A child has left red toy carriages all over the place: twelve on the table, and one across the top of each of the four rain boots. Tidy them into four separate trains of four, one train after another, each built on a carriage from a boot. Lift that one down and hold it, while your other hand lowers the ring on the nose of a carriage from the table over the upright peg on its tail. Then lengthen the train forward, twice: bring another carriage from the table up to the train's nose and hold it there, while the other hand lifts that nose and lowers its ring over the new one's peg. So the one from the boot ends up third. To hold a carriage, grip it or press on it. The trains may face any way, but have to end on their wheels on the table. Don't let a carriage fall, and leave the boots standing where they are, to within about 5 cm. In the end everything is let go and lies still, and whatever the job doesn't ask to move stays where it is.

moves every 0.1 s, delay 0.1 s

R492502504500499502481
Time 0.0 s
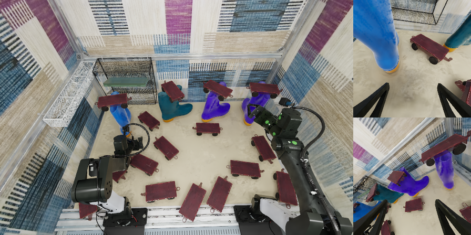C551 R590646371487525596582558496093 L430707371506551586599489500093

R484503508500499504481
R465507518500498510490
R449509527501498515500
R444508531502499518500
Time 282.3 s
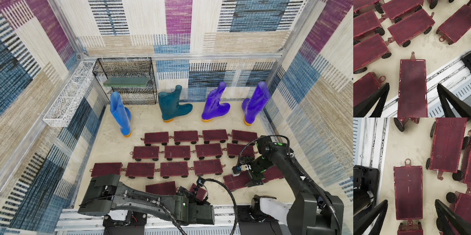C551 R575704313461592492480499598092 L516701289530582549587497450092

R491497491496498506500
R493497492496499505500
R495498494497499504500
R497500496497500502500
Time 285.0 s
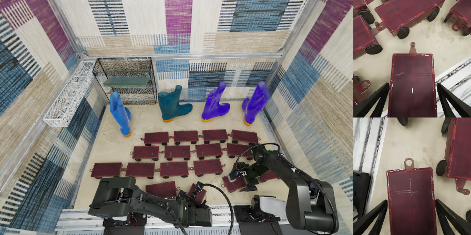C551 R572717310455589487477502597087 L516715289530582549587498450087

R500497505502500500486 L501501499499501500487
R500497506503500500491 L500501499499500500494
R500497506503500500491 L500501499499500500494
R500497506502500500491 L500501499499500500494
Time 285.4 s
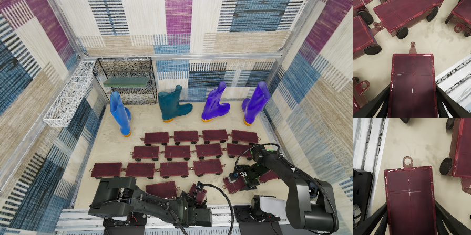C551 R572718309456589486477504597076 L516715289531582548586498449075

R500497505 L500501499499500500504
R500497505
R499497505
R499497504
R499498503
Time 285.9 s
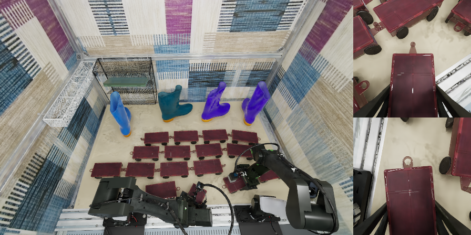C551 R573718310457589487477503597076 L516715289531582548586498449075

R498498502
R498499502
R498499502
R498499501
R498499501
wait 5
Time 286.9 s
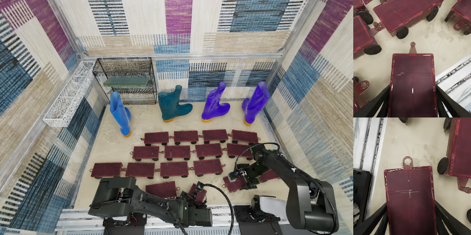C551 R572717310457589488477503597076 L516715289531582548586498449075

hold
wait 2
R501498500501500500504 L501493500500500499500
R501495500 L502487500500500498500
R501489500 L502472500
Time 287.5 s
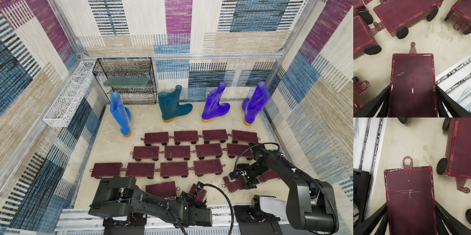C551 R572717311456589489477501597076 L516715289531582548586498449075

R500485498 L502457500500500497500
R500484496 L503442502500503496500
R500485493496501500500 L504432506502505495500
R500490491496500500500 L506445514504517497500
